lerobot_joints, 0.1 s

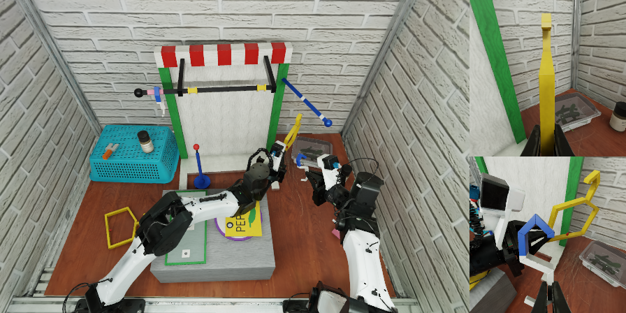R joints -19 59 38 -1 -46 -18, 337 -291 251, 84 47 -27, 50 -87 3, 5. L joints -55 140 106 36 -23 4, 450 -220 214, 85 -53 1, -53 -85 -6, 12. Camera -115 -57 903, 62 0 -78, 0 -100 1
{"right_j1.pos": -18.9, "right_j2.pos": 59.4, "right_j3.pos": 37.8, "right_j4.pos": -0.5, "right_j5.pos": -46.3, "right_j6.pos": -18.2, "right_grip.pos": 6, "left_j1.pos": -54.8, "left_j2.pos": 140.3, "left_j3.pos": 105.8, "left_j4.pos": 35.5, "left_j5.pos": -22.6, "left_j6.pos": 3.9, "left_grip.pos": 13}

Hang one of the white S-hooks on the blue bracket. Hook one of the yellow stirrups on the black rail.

{"right_j1.pos": -15.3, "right_j2.pos": 62.5, "right_j3.pos": 37.8, "right_j4.pos": 19.4, "right_j5.pos": -41.8, "right_j6.pos": -7.1, "right_grip.pos": 0, "left_j1.pos": -55.5, "left_j2.pos": 132.9, "left_j3.pos": 99.4, "left_j4.pos": 40.0, "left_j5.pos": -33.7, "left_j6.pos": 5.3, "left_grip.pos": 0}
